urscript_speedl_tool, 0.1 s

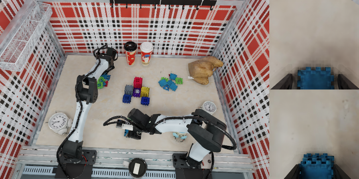R -35 910 308, -55 83 8, 13 -1 99, 49. L -221 927 778, -34 82 45, 80 0 60, 65. Camera 942, 0 84 55, 100 0 0

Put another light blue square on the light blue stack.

speedl(in_tool([0.000, 0.000, 0.000, 0.02, -0.01, -0.04]), a=5) # right
rq_move(74) # right
speedl(in_tool([-0.005, -0.002, -0.002, 0.00, 0.00, 0.00]), a=5) # left
rq_move(75) # left
